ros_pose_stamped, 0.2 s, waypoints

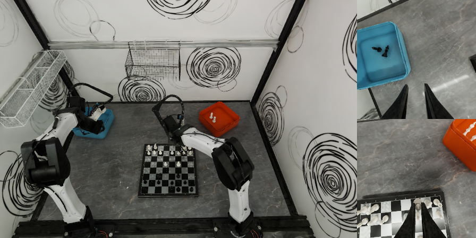R 399 -75 95, 55 -5 -83, -11 -99 -1, 10. L 454 338 126, 42 -15 -89, -40 -92 -3, 31. Camera -135 -55 896, 64 -2 -77, -2 -100 0
right_pose: {position: {x: 0.3994, y: -0.0748, z: 0.0947}, orientation: {x: 0.956, y: -0.056, z: 0.287, w: 0.011}}
right_gripper: {position: 0.0102}
left_pose: {position: {x: 0.4540, y: 0.3380, z: 0.1257}, orientation: {x: 0.952, y: -0.200, z: 0.228, w: 0.033}}
left_gripper: {position: 0.0313}

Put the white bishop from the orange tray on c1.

right_pose: {position: {x: 0.3850, y: -0.0699, z: 0.0874}, orientation: {x: 0.950, y: -0.088, z: 0.299, w: 0.026}}
right_gripper: {position: 0.0063}
left_pose: {position: {x: 0.4825, y: 0.3581, z: 0.1250}, orientation: {x: 0.951, y: -0.194, z: 0.237, w: 0.048}}
left_gripper: {position: 0.0316}
